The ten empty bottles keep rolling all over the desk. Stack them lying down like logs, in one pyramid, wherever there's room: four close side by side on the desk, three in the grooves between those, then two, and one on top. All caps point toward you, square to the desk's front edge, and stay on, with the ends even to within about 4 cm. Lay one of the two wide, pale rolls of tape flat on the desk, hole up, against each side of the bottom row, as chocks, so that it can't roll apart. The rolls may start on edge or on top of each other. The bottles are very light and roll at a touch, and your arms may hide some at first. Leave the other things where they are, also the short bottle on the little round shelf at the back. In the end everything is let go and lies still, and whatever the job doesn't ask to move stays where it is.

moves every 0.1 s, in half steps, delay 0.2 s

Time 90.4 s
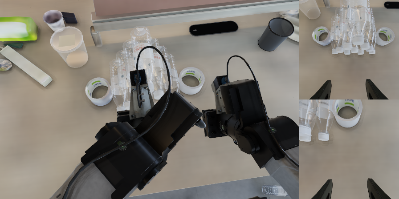C567 R551646301494589546599500514056 L501621293492578562599498514056

L498508502
L498506502
L500506502
L502504502
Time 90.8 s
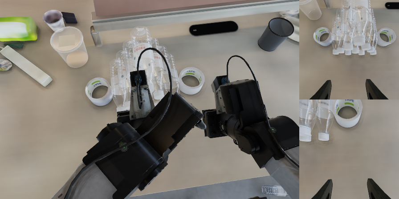C567 R551646301494589546599500514056 L500622293491577563599500515056

L502506500
L502506500
L502506500
L502504500
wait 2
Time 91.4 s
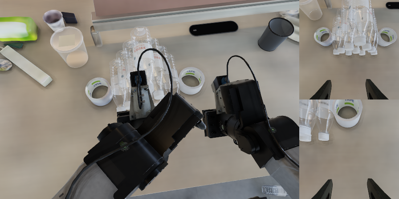C567 R551646301494589546599500514056 L500622293490577563599501515056

hold
hold
hold
hold
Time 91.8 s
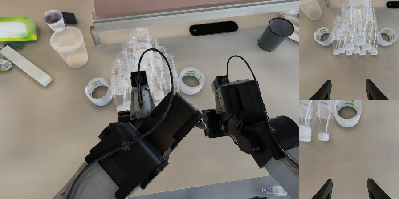C567 R551646301494589546599500514056 L500622293490577563599501515056

hold
hold
hold
hold
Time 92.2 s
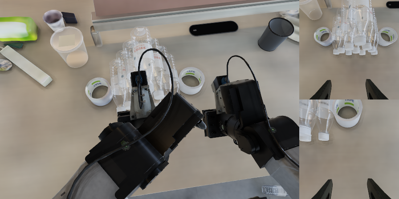C567 R551646301494589546599500514056 L500622293490577563599501515056

hold
hold
hold
hold
